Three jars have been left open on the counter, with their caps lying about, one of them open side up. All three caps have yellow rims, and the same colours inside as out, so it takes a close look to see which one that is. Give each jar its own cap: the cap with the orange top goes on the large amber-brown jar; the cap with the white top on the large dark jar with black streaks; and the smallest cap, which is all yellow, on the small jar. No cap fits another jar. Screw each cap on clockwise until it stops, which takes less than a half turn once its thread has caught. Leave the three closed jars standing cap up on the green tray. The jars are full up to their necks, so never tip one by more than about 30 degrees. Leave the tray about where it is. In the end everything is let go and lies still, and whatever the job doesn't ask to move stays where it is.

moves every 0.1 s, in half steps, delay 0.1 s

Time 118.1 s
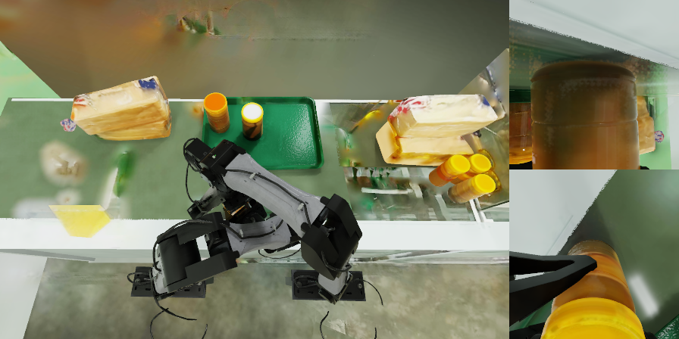C567 R488678300502600500445501584058 L488688300443552563425499433053

R504516502502612500490 L496502498
R504516502502612500490 L496502498
R504516502502614500490 L496502498
R504516502502618500490
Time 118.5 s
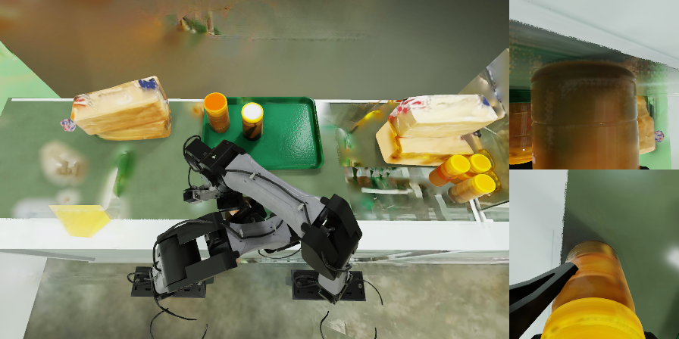C567 R488678300502600500489500599058 L488688300443552563426498433053

R504516502502622500490
R504514500502624500490
R504514500502624500490
R504514502502622500490
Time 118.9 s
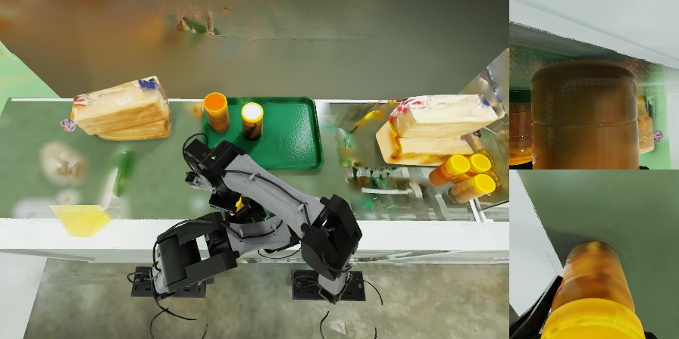C567 R488678300502600500537499593058 L488688300442552563426498433053

R504514502502620500490
R504514502502620500490
R504514502502622500490
R500500500500500500490
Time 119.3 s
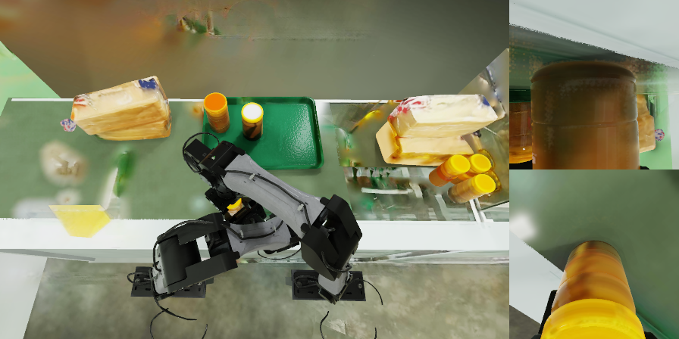C567 R488678300502600500573499568058 L488688299443551564425498434053

R500500500500500500490
L502500502496498496490
hold
R500504500502514500490
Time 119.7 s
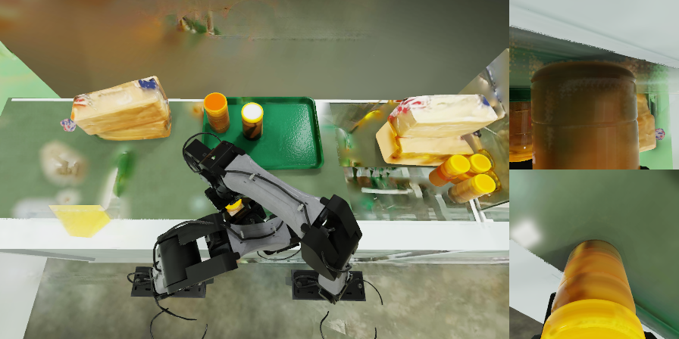C567 R488678299502600499577499564057 L488688299443551564425498434053

R500506500502530500490
R500506500502544500490
R500506500502558500490
R500506500502570500490
R500500500500500500490
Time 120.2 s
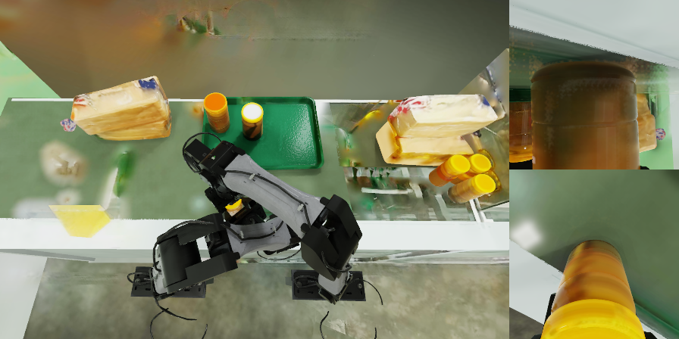C567 R488678299502600500578499562057 L488688299443551564425498434053

R500500500500500500490
hold
hold
hold
